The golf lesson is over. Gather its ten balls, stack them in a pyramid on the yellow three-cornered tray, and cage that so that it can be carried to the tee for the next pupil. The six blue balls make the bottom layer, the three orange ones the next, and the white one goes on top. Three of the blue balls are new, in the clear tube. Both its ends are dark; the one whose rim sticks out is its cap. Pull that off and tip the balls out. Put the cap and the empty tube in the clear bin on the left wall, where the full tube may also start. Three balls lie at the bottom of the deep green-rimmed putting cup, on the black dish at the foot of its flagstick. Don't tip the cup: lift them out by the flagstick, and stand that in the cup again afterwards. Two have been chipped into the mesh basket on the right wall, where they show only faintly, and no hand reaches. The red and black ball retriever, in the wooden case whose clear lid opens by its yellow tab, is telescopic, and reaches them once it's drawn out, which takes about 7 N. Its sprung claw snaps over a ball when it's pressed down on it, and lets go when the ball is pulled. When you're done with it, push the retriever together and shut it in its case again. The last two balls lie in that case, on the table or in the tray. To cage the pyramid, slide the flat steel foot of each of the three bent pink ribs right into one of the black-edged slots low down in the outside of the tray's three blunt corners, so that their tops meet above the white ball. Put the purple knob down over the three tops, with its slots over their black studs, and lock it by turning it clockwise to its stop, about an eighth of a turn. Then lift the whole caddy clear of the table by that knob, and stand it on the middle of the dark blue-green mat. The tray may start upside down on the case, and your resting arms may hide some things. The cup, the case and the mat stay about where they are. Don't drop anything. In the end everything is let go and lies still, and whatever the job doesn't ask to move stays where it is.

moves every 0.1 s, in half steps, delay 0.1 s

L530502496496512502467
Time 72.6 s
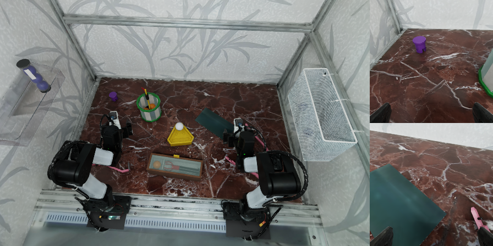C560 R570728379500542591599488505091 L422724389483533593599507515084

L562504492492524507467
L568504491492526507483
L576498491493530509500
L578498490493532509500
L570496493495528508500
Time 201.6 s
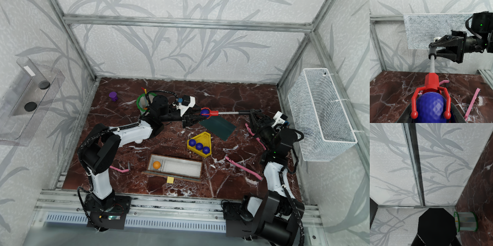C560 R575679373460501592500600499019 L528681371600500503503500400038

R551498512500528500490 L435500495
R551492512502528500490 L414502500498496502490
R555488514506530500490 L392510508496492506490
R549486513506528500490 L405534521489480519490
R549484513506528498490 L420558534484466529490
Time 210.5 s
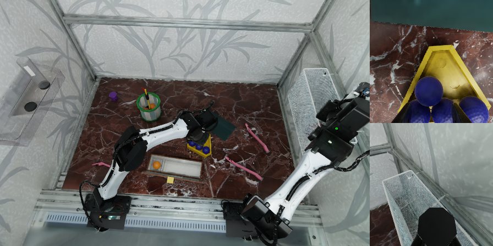C560 R633636350559529575579499438019 L524726365521594527581499441045

R500526494 L495400516529528454500
R500532496 L508398526532530448500
R502536498 L520394529536534443500
R502540498 L526390528538536441500
R500528496 L526386526540536439500
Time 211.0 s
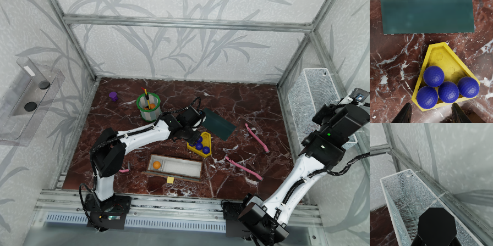C560 R633642350560527575578499438019 L518719365543585529570489429045

R498506496 L524382524542536439500
R498508494 L522378521542536439500
R498508496 L521374519544538437500
R498480494 L519372517544538437500
R496454494 L517372515544538437500
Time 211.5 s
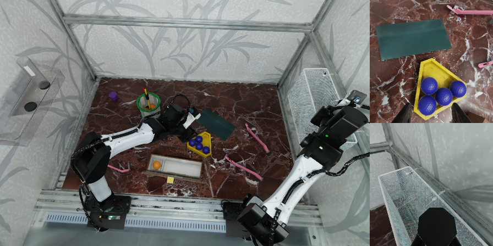C560 R633641350560527575578499438019 L516710367572564528550481416045

R495426490 L515370511546538439500
R493404488504500500490 L512368505546538439500
R488404473510500495490 L510370501546536441500
R483412459512500493490 L506372500544534445500
R483428457512500493490 L504380498542530449500
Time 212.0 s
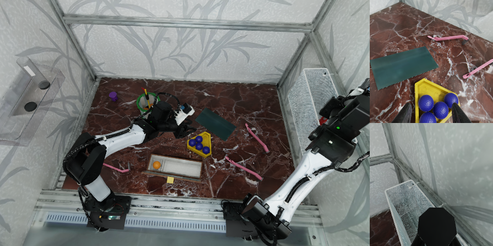C560 R633626348562522576578499437019 L517702369588542521532480407045

R479424453515498491490 L502384496543530451500
R472416450519496487490 L499388492541528453500
R468408446521496484490 L495396492539528455500
R460400445525496482490 L493404492537526457500
R456398445525494482490 L491414493535526459500
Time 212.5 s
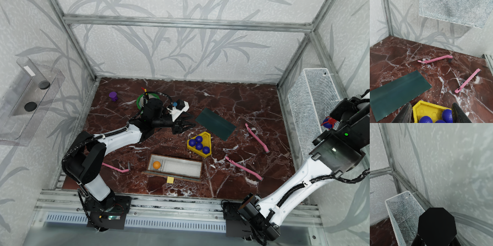C560 R632614339564511576576499435019 L516690369597519512515488402045

R454402445525494482490 L491422493531524462500
R463422461519494485490 L491436491528518470500
R450424477521492488490 L493444490522512476500
R441420488523490490490 L493452490519508483500
R439416488523492490490 L494460494517504487500
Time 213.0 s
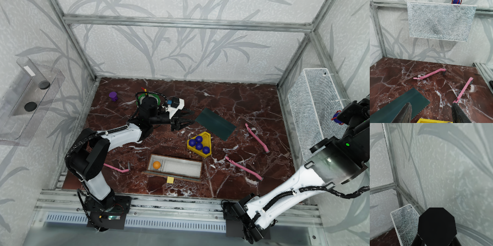C560 R625600332563497578578502437019 L516684369600505504504494400045

R430426509524492498490 L494468496513502489500
R430446529521494507490 L492472499513502491500
R435464543517496517490 L494476500511500491500
R471482518511508515490 L494480500510500493500
R491494519512512521490 L498486498506500496500
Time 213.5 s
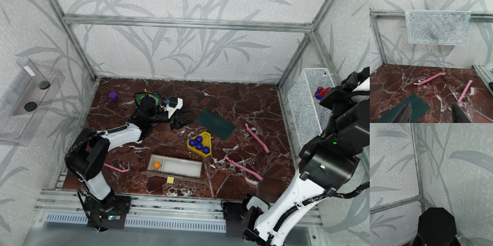C560 R608590340552488585585510449019 L516681369600501503503499400045

R494508532510510527490 L498490498
R479508548512500527490 L498494500
R480516554516492531490
R488520551519488535490
R495514538516490527490
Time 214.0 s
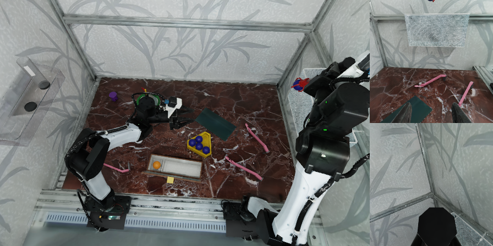C560 R604597352549496587585525453019 L515681369600500503503500400045

R489510537522482527490
R481514543526476528490
R478530552525468534490
R478534554525462538490
R477532546527462538490
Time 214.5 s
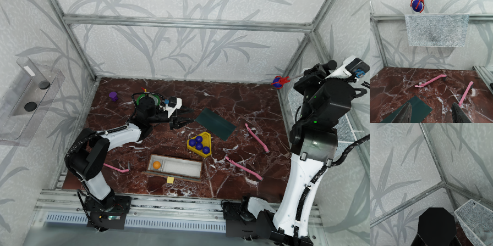C560 R603609363539501592583544465019 L515681369600500503503500400045

R475532540527462538490
R473506522526470528490
R471500518526470528490
R473506516526470528490
R477504512522476525490
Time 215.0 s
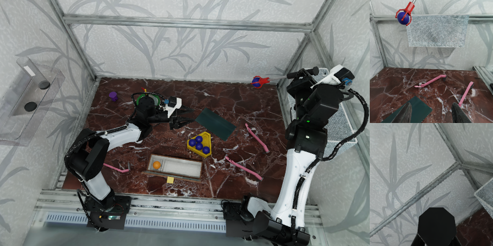C560 R600622371522502598575563482019 L515680368600500503503500400045

R477520516518476527490
R473522516518474529490
R477518512516476525490
R475526510514476527490
R471524508516474529490
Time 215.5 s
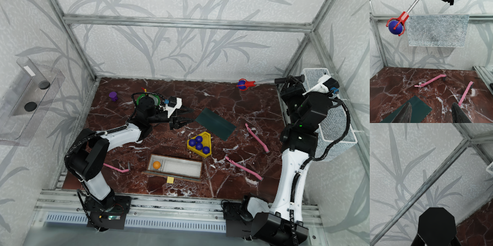C560 R597634376509503600564577492019 L515680368600500503503499400045

R474520506514478527490
R470526504512476529490
R468526502512476529490
R472522500512478527490
R468530496508478528490
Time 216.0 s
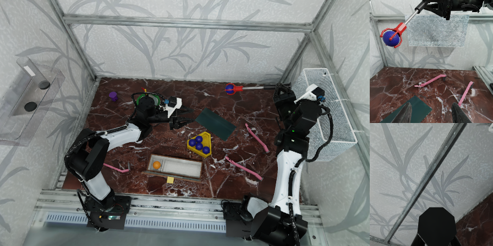C560 R592649379495504600548588498019 L515680368600500503503499400045

R464530495508476529490
R465524492508478528490
R461530491506476530490
R459530489506476530490
R463526489506478526490
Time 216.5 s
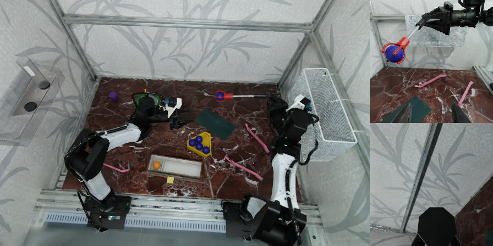C560 R587661378484504599530595501019 L515680368600500503503499400045

R461532485504476528490
R459530483504476528490
R459532483502476526490
R469514488503482518490
R473504490503484516490
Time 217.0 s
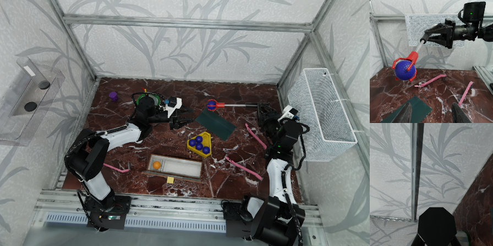C560 R581673376472504596513599500019 L515680368600500503503499400045

R477504490503486514490
R479514487501486514490
R479518489499488512490
R483512491499490512490
R485506493501490510490
